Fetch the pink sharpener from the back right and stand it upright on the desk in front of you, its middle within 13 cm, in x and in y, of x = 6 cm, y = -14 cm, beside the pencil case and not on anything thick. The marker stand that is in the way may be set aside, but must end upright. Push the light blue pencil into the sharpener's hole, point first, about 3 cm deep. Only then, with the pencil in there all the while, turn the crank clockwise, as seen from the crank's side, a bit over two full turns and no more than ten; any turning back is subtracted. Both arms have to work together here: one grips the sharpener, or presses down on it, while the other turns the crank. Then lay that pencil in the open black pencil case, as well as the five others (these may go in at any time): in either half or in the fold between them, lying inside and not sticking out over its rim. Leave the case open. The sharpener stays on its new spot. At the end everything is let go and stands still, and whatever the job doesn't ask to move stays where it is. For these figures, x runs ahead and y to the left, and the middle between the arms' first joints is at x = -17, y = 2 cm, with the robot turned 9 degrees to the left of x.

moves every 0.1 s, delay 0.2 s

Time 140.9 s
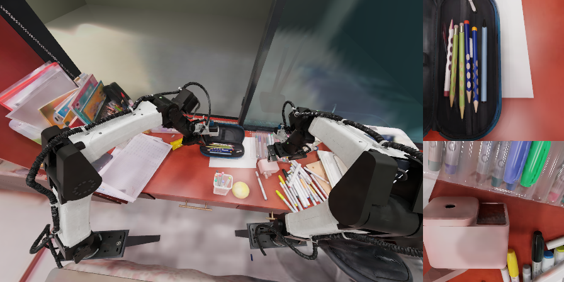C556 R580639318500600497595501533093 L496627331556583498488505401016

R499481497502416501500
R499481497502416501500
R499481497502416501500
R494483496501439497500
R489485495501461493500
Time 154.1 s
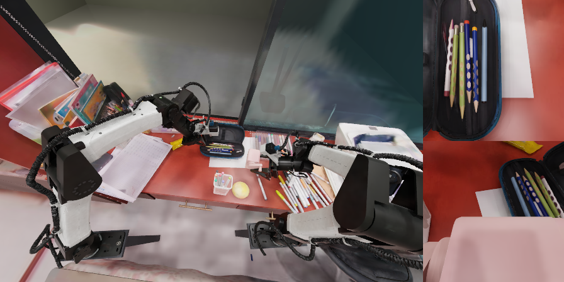C556 R546636314413543524527502596075 L496627331556583498488505401016

R497524502505501508490
R497522502505501507490
R497520500505502507490
R497512500505502507490
R497509500504502507490
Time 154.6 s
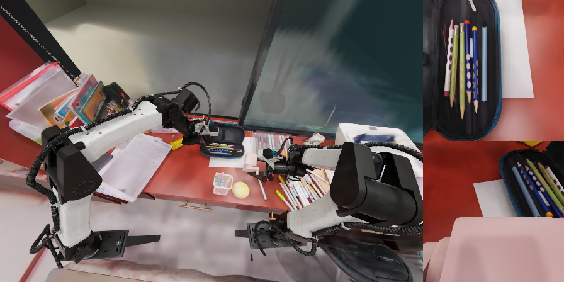C556 R546646315412541524527501596075 L496627331556583498488505401016

R497508500503502507490
R496507498502501508490
R495507496501501508490
R495507496501501508490
R496506496502502508490
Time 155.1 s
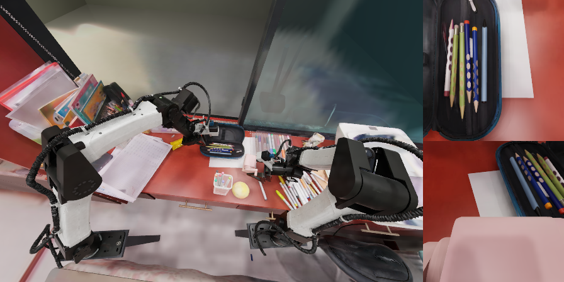C556 R546649315412541525527499596075 L496627331556583498488505401016

R495508495501502508490
R495508495501502508490
R495506496501501508490
R496506495500501507490
R497505495500501505490
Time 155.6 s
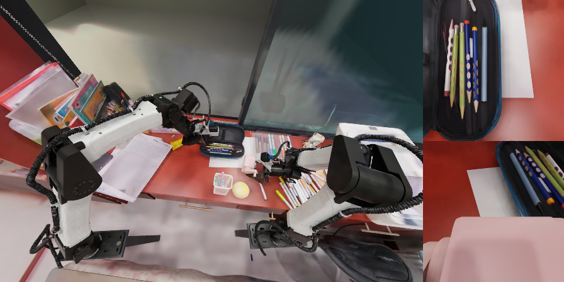C556 R546651316412539526528499596075 L496627331556583498488505401016

R497505494500501504490
R497505494500501504490
R497505494500501504490
R498505494499501504490
R498504495
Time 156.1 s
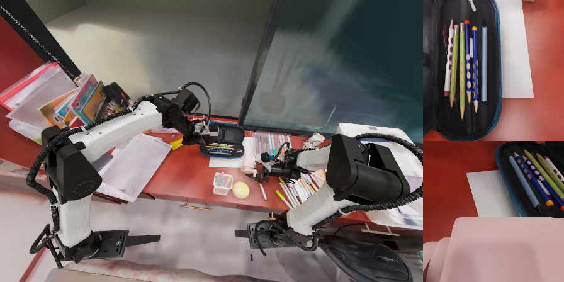C556 R546652316411536527528498596075 L496627331556583498488505401016

R498504495
R499504496
R499504496
R499504497
R500504497
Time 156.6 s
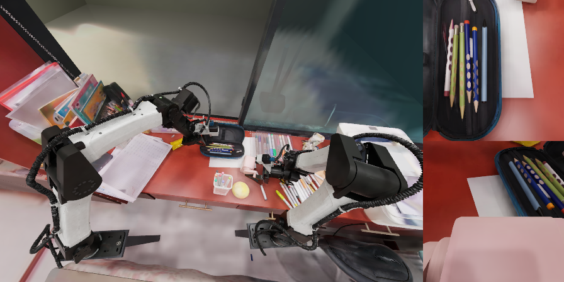C556 R545652315410533528529498596075 L496627331556583498488505401016

R500504497
R500504498
R500503498
R500503498
R500503498
R500503498
R500503498
R500503498
R500502498
R501502498
R501502498
R500502498
R500502498
R500502498
R500502498
R500502498499500499520
R500502498499500499520
R500499500500500500514
R500489508504501504500
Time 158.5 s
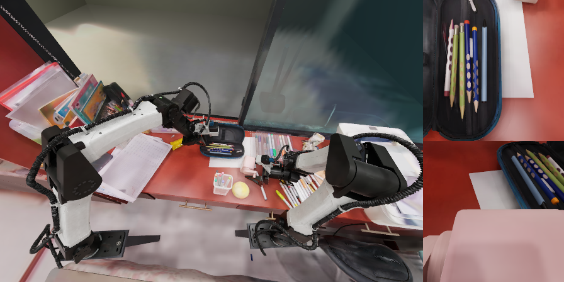C556 R546656312411538525528502596093 L496627331556583498488505401016

R500486510505501505500
R500486510505501505500
R499486510506501505500
R499488509505501505500
R501491506504502503500
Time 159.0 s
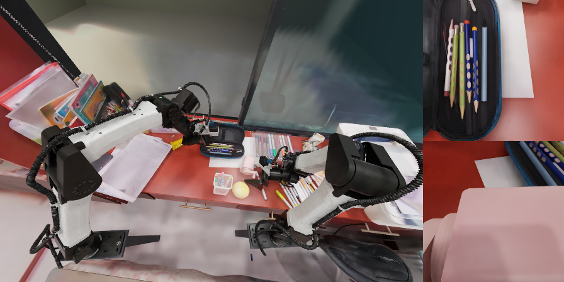C556 R546655313411538525528503596093 L496627331556583498488505401016

R503493504504502502500
R508495501503505501500
R513496499502508500500
R516496496502510499500
R516497493501510499500
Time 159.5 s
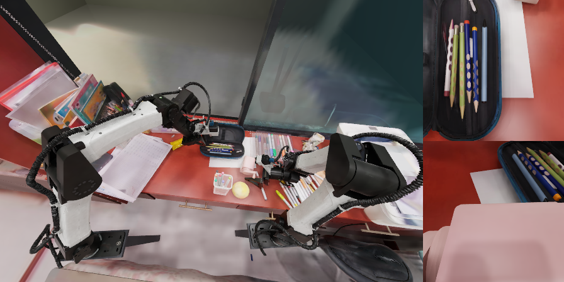C556 R547653314411534530532502595093 L496627331556583498488505401016

R516498494501510499500
R516499494501510499500
R514500493500509499500
R513500493500509499500
R510494494504506497500
